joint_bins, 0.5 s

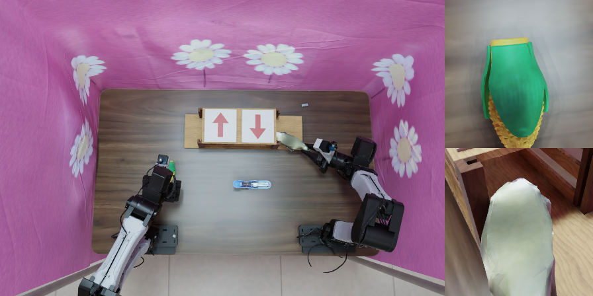R joints -16 91 31 -3 -66 -59, 294 -232 73, 42 83 -36, 88 -47 -4, 21. L joints -24 49 31 -50 -5 -14, 183 246 79, 39 -7 -92, -16 -99 1, 75. Camera 82 57 1314, 17 0 -99, 0 -100 0

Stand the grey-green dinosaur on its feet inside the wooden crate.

162 161 162 138 131 140 0 132 158 108 177 129 132 202
